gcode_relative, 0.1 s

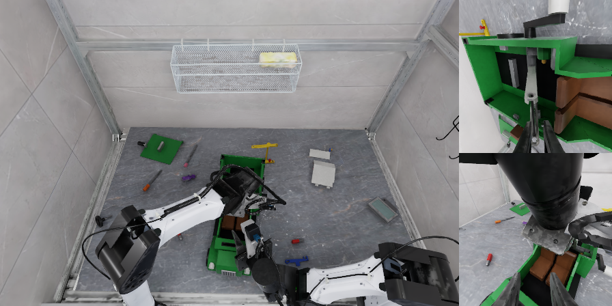R 195 38 169, 88 44 -19, 45 -89 -2, 33. L 329 42 131, 55 -8 -83, -82 14 -55, 15. Camera -111 65 899, 63 0 -78, 0 -100 0

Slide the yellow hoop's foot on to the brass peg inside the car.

T1 G91 G1 X0.0 Y0.0 Z0.0 A0.0 B0.0 C0.0 S31.8
T2 G91 G1 X1.8 Y10.7 Z2.2 A-2.4 B1.1 C2.0 S15.0
